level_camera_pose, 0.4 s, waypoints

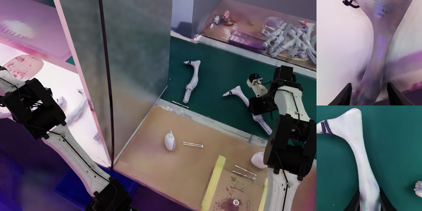R 370 798 643, -13 88 45, 96 -1 29, 27. L -476 786 606, 5 96 28, 44 23 -87, 57. Camera 809, 0 77 64, 100 0 0
R593700411487588545596499529027 L381697402505596528544523413057

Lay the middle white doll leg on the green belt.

R593699410488589544596500528000 L381696402505596528543523413057
